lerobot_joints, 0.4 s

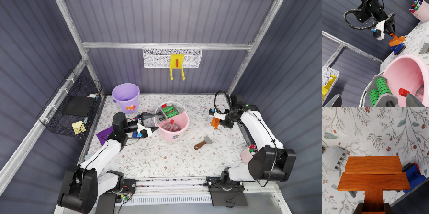R joints -5 80 71 -60 -3 -70, 312 -328 186, 36 2 -93, 84 -44 32, 22. L joints -15 65 32 32 62 60, 254 87 287, 23 -97 0, -51 -12 -85, 74. Camera -141 71 878, 64 -2 -76, -2 -100 1
{"right_j1.pos": -5.2, "right_j2.pos": 80.4, "right_j3.pos": 71.3, "right_j4.pos": -60.5, "right_j5.pos": -2.5, "right_j6.pos": -70.3, "right_grip.pos": 24, "left_j1.pos": -14.7, "left_j2.pos": 64.8, "left_j3.pos": 32.5, "left_j4.pos": 31.8, "left_j5.pos": 62.4, "left_j6.pos": 59.9, "left_grip.pos": 79}

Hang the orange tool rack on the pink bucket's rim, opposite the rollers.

{"right_j1.pos": -2.6, "right_j2.pos": 77.2, "right_j3.pos": 75.7, "right_j4.pos": -54.3, "right_j5.pos": -11.2, "right_j6.pos": -74.8, "right_grip.pos": 0, "left_j1.pos": -15.3, "left_j2.pos": 69.7, "left_j3.pos": 30.7, "left_j4.pos": 46.5, "left_j5.pos": 68.5, "left_j6.pos": 65.6, "left_grip.pos": 80}
